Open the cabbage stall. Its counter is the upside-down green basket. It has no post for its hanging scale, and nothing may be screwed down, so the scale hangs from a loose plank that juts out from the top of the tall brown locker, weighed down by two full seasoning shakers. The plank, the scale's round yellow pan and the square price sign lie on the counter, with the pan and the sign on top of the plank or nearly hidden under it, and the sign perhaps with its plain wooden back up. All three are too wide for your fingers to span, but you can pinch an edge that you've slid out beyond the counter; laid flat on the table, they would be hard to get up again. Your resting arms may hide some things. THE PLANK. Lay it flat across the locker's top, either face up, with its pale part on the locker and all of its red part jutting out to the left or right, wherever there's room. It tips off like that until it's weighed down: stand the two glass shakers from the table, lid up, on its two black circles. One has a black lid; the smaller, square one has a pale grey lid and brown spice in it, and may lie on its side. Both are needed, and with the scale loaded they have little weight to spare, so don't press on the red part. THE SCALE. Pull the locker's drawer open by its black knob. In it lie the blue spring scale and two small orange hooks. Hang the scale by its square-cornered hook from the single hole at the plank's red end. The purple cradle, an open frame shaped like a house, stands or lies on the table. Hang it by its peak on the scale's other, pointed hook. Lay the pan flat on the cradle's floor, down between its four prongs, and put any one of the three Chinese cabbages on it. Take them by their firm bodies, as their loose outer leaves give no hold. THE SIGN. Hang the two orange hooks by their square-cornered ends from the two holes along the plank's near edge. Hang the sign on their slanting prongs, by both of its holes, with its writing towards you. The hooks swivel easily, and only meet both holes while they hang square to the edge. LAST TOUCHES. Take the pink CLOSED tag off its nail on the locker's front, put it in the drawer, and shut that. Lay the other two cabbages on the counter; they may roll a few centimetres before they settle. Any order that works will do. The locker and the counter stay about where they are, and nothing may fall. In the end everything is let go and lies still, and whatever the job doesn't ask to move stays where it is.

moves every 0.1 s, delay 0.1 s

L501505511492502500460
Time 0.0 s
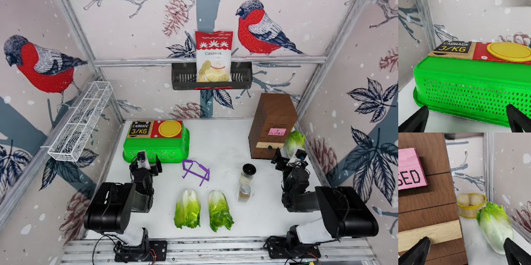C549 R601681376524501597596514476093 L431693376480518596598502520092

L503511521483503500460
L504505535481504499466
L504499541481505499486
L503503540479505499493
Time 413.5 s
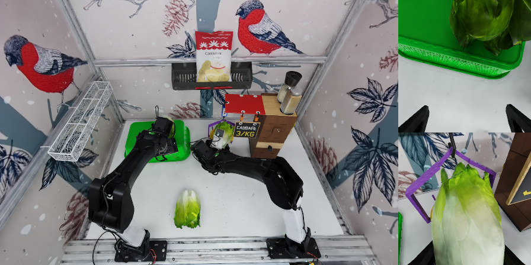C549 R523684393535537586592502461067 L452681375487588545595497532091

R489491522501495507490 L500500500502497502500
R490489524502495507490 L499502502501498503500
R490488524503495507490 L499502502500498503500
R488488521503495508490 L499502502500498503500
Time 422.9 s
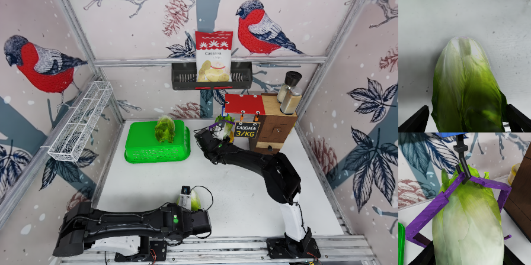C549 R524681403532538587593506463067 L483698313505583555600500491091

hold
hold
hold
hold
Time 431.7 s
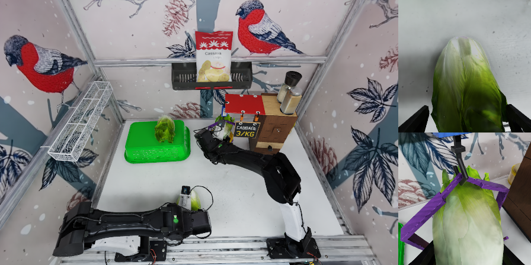C549 R524681403532538587593506463067 L484698313505583555600500491091

R495507499 L511524521501497497500
R496510498 L509523521501499497500
R497511497 L509515516501501496500
R497513497 L508511512501501497500
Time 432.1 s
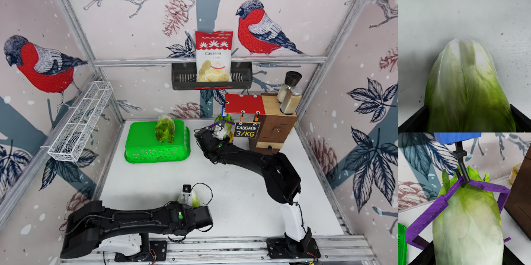C549 R523680404531537588593509463067 L484707319503583555600500495091

R497515497 L506509510
R497516496 L503510509501500499500
R497517496 L500509508
R497518496 L501508507500500500500
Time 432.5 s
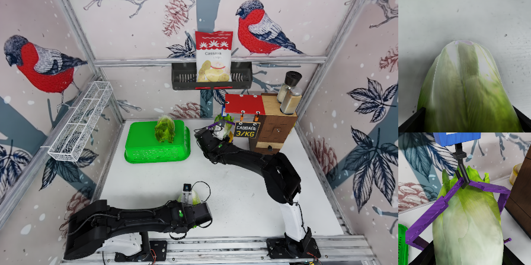C549 R523680404531537588593509464067 L484710321503583556600500495091

R497519496 L500507507
R497519496 L499507506500500501500
R498521496498499498490 L499504504
R498523496498499497490 L500502502
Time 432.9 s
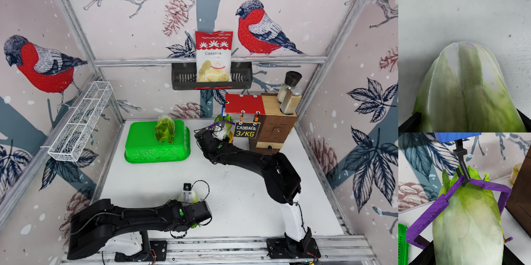C549 R523681404531537588593510464067 L484712323503583555600500495091

R498522496498499497490 L499501502
R497520497498500498490 L499501502
R497518497498500498490
R497518497498499497490
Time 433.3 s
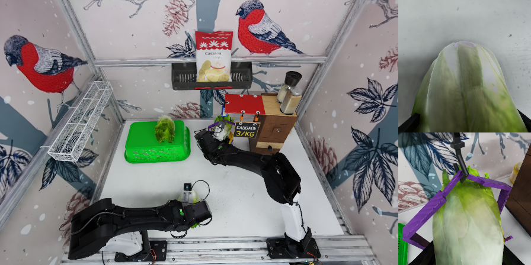C549 R523682404531537588593510464067 L484712323503583555600500495091

R497518497498499497490
R497517497498499497490
R498517497497500497490
R500512498498500498490
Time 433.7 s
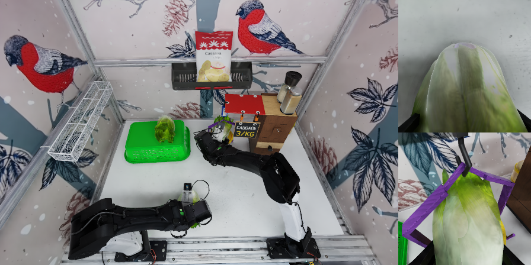C549 R522685403531537588593508464067 L484712323503583555600500495091

R501507499
R501504499
R501502499
hold
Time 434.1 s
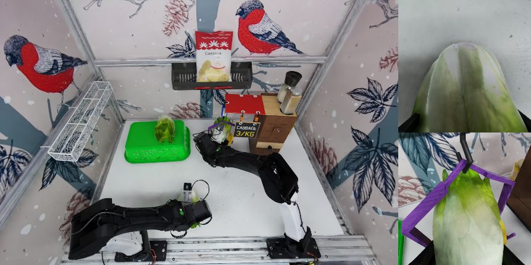C549 R522686403531537587593507464067 L484712323502583555600500495091

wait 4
R500501500499500500521 L500500500500500500460
R500501500499500500521 L500500500500500500460
R500500500499500500518 L500500500500500500460
L499500500500500500460
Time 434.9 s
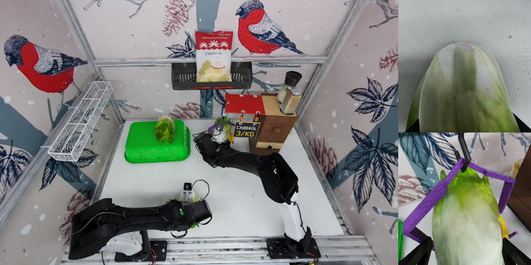C549 R522686403532538587593507464086 L484712323503583556600500495074

L499500500500500500460
R499499501 L499500499500500500460
R499498502 L497500499500500501490
R499498502 L495500498499500502490
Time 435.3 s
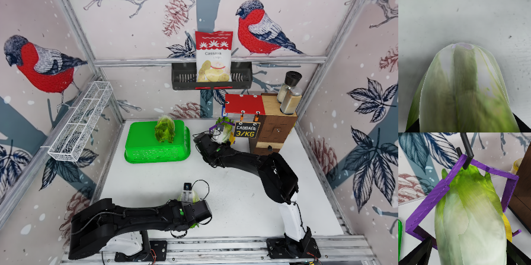C549 R523687403532538587593506463086 L484712323503583556600500495074

R498498502 L494491498499499503490
R498498502 L491482498499499504490
R499498501 L491467498499500504490
R499500501 L497454500
